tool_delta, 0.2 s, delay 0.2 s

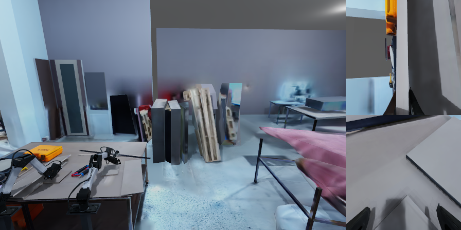R -656 999 1684, 38 71 59, 85 -3 -52, 91. L -1309 970 1452, -81 21 54, 22 98 -5, 13. Camera 1041, 0 24 97, 100 0 0

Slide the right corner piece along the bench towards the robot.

R485503519497500506501 L499496499501499499487
